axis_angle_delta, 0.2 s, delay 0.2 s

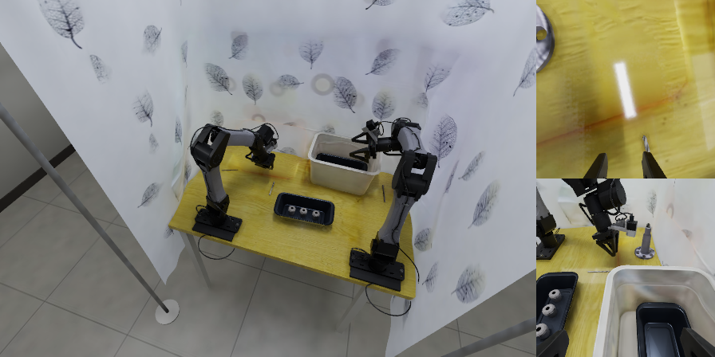R 365 -151 264, 0 94 -34, 100 0 2, 92. L 321 205 78, 32 -23 -92, -22 -96 17, 30. Camera -570 -74 998, 65 21 -73, 31 -95 0

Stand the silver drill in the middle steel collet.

right position: 0.0 0.0 0.0
left position: -3.1 -2.5 -1.4; rotation: 0.29 0.89 0.35 19.7; gripper: 2.9
